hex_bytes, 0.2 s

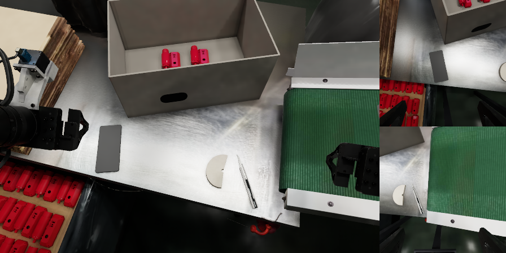R 294 396 129, 5 88 47, 99 3 -16, 95. L -246 399 209, 7 87 48, 99 0 -14, 95. Camera 702, 0 89 46, 100 0 0

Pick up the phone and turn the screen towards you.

8008008008008008000007E07F689581280A7EB000
